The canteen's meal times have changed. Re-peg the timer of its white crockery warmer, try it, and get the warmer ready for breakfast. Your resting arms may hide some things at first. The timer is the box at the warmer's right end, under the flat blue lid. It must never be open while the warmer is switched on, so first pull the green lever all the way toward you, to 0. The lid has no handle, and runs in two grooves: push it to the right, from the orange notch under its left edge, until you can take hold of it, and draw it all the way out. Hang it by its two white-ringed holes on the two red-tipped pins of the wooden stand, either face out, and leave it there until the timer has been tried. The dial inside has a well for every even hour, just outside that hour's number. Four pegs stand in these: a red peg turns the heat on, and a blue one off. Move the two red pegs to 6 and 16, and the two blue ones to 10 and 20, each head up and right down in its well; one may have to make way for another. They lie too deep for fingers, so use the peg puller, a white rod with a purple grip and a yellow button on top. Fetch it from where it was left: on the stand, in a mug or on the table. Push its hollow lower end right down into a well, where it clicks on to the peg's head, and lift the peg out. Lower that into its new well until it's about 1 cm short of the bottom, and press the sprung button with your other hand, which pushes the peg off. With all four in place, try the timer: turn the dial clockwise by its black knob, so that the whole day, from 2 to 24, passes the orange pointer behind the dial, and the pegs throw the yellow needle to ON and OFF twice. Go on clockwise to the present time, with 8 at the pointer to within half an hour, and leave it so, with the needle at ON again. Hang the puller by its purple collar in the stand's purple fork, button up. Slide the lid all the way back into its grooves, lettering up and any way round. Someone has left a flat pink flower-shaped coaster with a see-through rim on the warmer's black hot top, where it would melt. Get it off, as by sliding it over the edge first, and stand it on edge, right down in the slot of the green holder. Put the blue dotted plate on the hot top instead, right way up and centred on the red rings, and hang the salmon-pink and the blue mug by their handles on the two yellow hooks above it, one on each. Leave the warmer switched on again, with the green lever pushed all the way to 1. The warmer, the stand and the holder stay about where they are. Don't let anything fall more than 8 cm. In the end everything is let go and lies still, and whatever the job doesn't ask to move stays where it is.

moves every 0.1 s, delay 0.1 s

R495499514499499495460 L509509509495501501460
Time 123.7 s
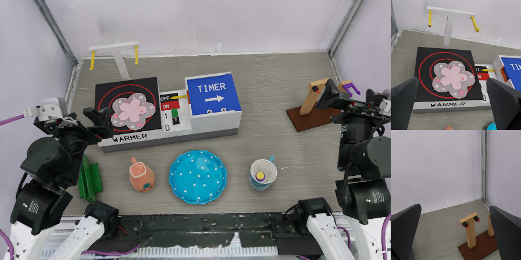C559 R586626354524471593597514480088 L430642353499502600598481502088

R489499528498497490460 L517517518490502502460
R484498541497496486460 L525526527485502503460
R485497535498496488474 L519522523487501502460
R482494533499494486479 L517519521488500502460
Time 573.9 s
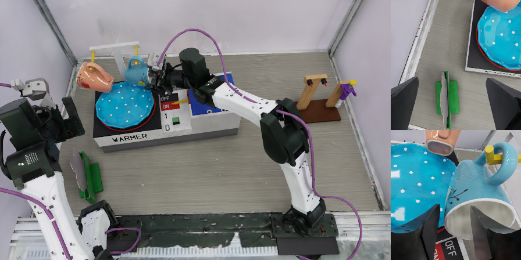C559 R454676404405517528521467592037 L404658355477550583597502526087

R500512494497499497500
R501512495497499497500
R502511496497499497500
R502511497497500497500
R501509497
R506505497
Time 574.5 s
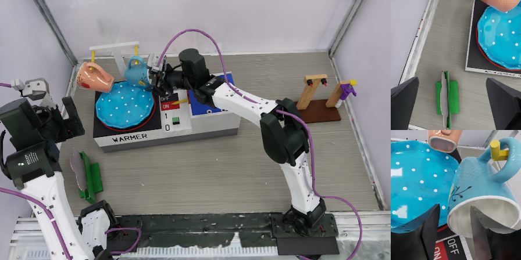C559 R455678403406519527520469593037 L404658355477550583597502526087

R512500497
R518495496500502500500
R521489494501502500500
R527485495501504501500
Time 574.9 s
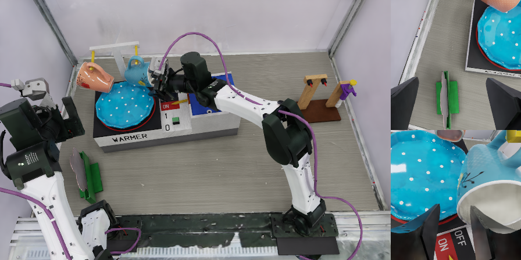C559 R458680400406523526520471594037 L404658355477550583597502526087

R532485497501504501500
R519486486497511500500
R504486476494517499500
R495491472490522498500
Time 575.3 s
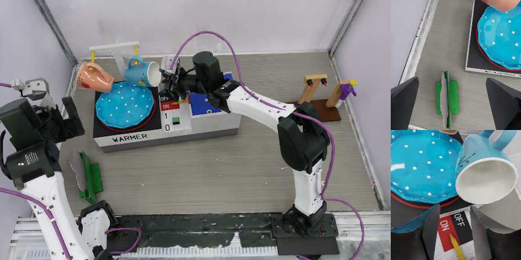C559 R467675397409524534527472592037 L404658355477550583597502526087

R490497468487525498500
R497507475485528497500
R506515486483531496500
R511520491483533496500
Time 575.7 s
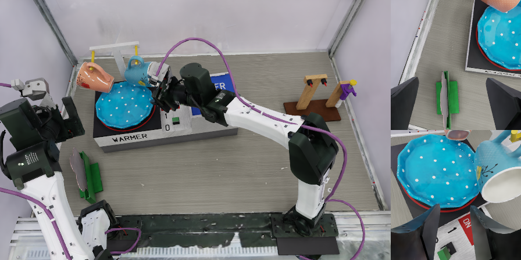C559 R462672384416530546542479589037 L404658355477550583597502526087

R512521491483533496500
R512518489484533497500
R513515489485532497500
R513510491487533498500
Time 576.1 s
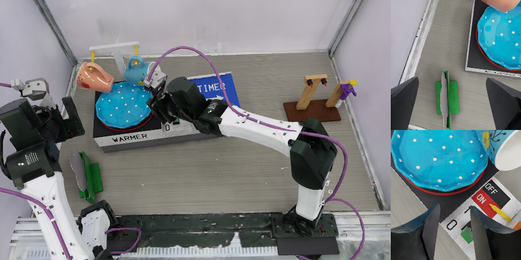C559 R465681378433544559561489578037 L404658355477550583597502526087

R513505493488533500500
R511505494489533500500
R511512494488533499500
R513521495487532497500
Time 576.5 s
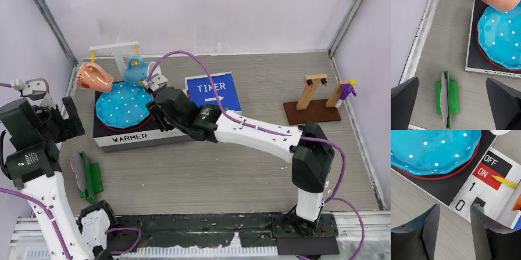C559 R468680373450551569579496561037 L404658355477550583597502526087

R514530495486532496500
R518538497486532494500
R519537498487531494500
R515529500491525495500
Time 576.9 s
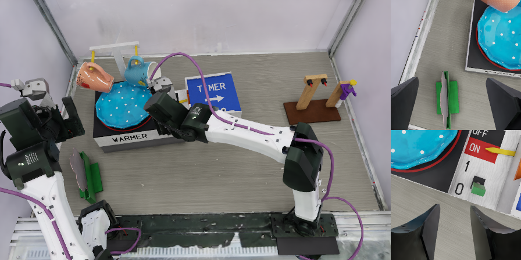C559 R472686371469563571592500539037 L404658355477550583597502526087

R514525502494520496500
R511521504496516497500
R509518507498514498500
R506518509499513497500
